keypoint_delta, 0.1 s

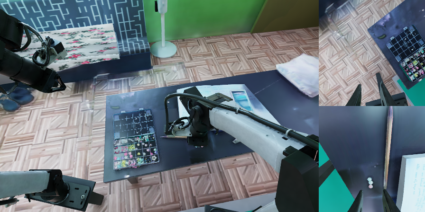R 129 606 244, -1 100 5, 7 -5 100, 27. L -320 410 344, 18 92 35, 90 -1 -44, 26. Camera 674, 0 84 55, 100 0 0

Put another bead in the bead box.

R522519500501499502501501493 L500500500504500498496500502
